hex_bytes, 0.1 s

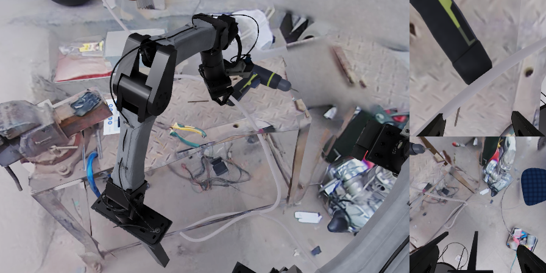R 330 473 246, 23 88 41, 85 2 -52, 92. L 40 699 591, 14 99 2, 32 -2 -95, 78. Camera 771, 0 85 53, 100 0 0

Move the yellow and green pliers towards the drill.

8008008008008008000007A78297FB7F27E5866243
